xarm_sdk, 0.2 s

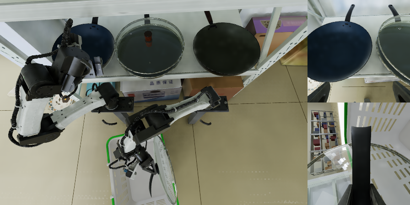R -314 27 257, -72 -58 -38, 28 26 -93, 26. L 106 275 596, 82 3 -57, 2 -100 -2, 94. Camera -249 -4 1082, 35 4 -94, 1 -100 -4
right.set_servo_cartesian([-313.7, 27.4, 257.2, -112.2, -1.5, 129.3])
right.set_gripper_position(239)
left.set_servo_cartesian([106.5, 275.4, 596.2, -178.0, -55.5, -0.7])
left.set_gripper_position(850)

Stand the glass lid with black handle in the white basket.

right.set_servo_cartesian([-311.6, 21.2, 204.7, -112.3, -1.4, 128.7])
right.set_gripper_position(0)
left.set_servo_cartesian([106.5, 275.5, 596.2, -178.0, -55.5, -0.7])
